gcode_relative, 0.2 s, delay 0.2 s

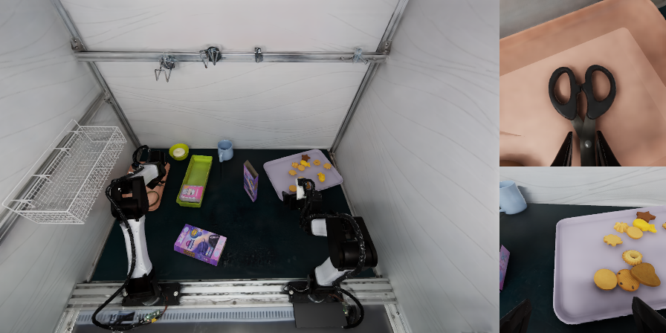R 396 -269 92, 88 21 -42, 20 -98 -7, 94. L 510 457 22, 25 58 -78, 91 -41 0, 22. Camera -125 -41 927, 63 -2 -78, -2 -100 1

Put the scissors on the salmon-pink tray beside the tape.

T2 G91 G1 X0.4 Y-1.1 Z0.5 A0.0 B0.0 C0.0 S19.0
